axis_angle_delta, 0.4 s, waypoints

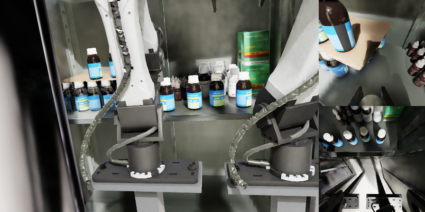R 196 -66 289, 46 0 -89, 2 -100 1, 93. L 353 214 109, 84 41 -34, 44 -90 1, 28. Camera -406 1 248, 94 20 -29, 18 -98 -10

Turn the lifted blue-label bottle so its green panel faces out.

right position: 0.0 0.0 0.0
left position: -0.4 -0.1 -1.1; rotation: -0.21 0.98 -0.01 1.0; gripper: 5.3
